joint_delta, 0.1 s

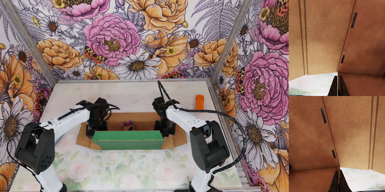R joints 24 102 73 -63 -4 35, 277 -171 74, -6 4 -100, -21 -98 -3, 3. L joints -26 104 75 -64 4 -36, 279 158 72, -7 -4 -100, 18 -98 3, 2. Camera -119 -69 897, 63 -1 -77, -2 -100 0

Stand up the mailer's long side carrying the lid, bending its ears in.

R484567541394447481497 L510564543391553498498
